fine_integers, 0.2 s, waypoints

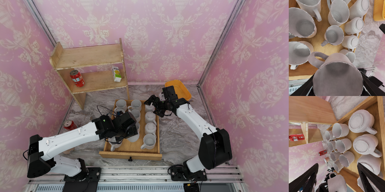R 339 -91 208, 35 66 -67, -25 -62 -74, 94. L 177 29 189, 31 -28 -91, 21 -91 36, 77. Camera -125 -55 890, 63 0 -77, 0 -100 -1
33931,-9055,20808,-22670,4828,-2794,9376,17696,2918,18903,27579,3770,3866,7741

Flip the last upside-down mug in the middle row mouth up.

34639,-10013,17785,-24965,5135,-2592,9480,17152,4409,18358,30070,3277,5030,6218
